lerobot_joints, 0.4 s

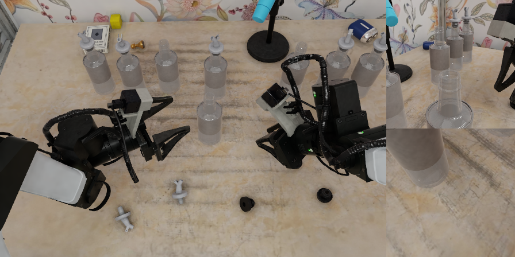R joints 18 93 49 -5 -25 -19, 356 -113 77, 43 58 -69, 75 -66 -8, 34. L joints -16 111 34 77 46 -1, 369 70 139, 47 -88 1, -88 -47 0, 74. Camera -8 0 705, 52 5 -85, 3 -100 -4
{"right_j1.pos": 17.8, "right_j2.pos": 92.5, "right_j3.pos": 48.6, "right_j4.pos": -5.4, "right_j5.pos": -25.1, "right_j6.pos": -19.3, "right_grip.pos": 38, "left_j1.pos": -16.1, "left_j2.pos": 110.6, "left_j3.pos": 34.2, "left_j4.pos": 76.9, "left_j5.pos": 45.5, "left_j6.pos": -0.9, "left_grip.pos": 81}

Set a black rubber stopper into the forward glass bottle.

{"right_j1.pos": 18.9, "right_j2.pos": 100.8, "right_j3.pos": 75.4, "right_j4.pos": -57.8, "right_j5.pos": -4.4, "right_j6.pos": -27.8, "right_grip.pos": 37, "left_j1.pos": -16.1, "left_j2.pos": 112.3, "left_j3.pos": 35.2, "left_j4.pos": 76.9, "left_j5.pos": 46.4, "left_j6.pos": -0.3, "left_grip.pos": 81}
